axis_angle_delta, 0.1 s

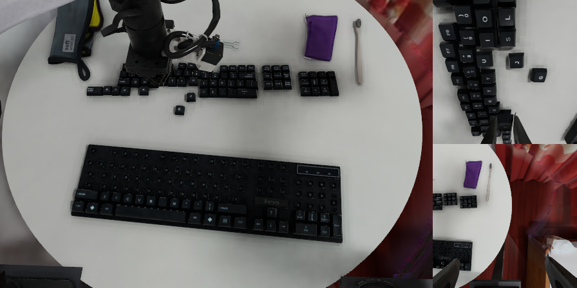R 280 -354 295, 45 2 -89, -1 -100 -3, 92. L 379 111 52, 0 1 -100, -100 2 0, 16. Camera 26 -13 535, 42 3 -91, 3 -100 -2

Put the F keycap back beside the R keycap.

right position: 0.0 0.0 0.0; rotation: -0.33 -0.79 0.51 0.1
left position: -0.3 -0.4 -1.1; rotation: -0.17 0.64 0.75 0.7; gripper: 1.3
